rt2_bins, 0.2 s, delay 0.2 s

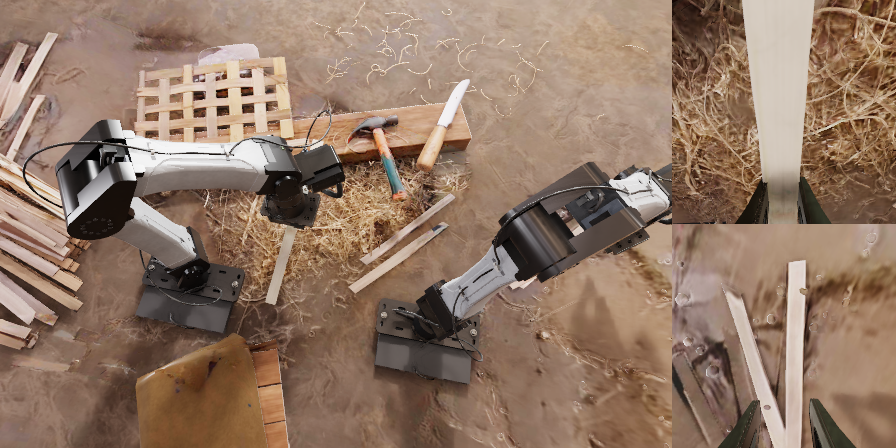R 237 -557 80, 19 -29 -94, -82 -57 1, 36. L 148 61 71, 13 0 -99, -6 -100 -1, 21. Camera -203 -81 872, 41 7 -91, 20 -98 2

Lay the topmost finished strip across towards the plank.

0 128 128 128 129 129 129 157 128 128 128 128 127 128 255
